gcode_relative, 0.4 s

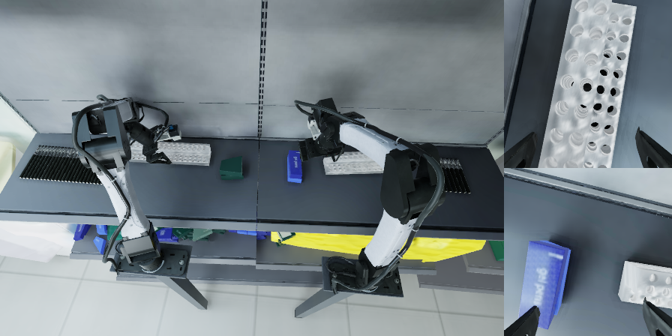R 377 -170 98, 31 6 -95, 29 -96 3, 91. L 388 357 35, 12 -49 -86, -98 -20 -2, 91. Camera -187 13 855, 54 3 -84, 8 -100 2

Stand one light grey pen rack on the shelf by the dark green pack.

T1 G91 G1 X8.0 Y-52.0 Z0.9 A-0.1 B0.4 C15.8 S91.8
T2 G91 G1 X-1.0 Y1.2 Z-0.9 A0.0 B0.0 C0.0 S91.8
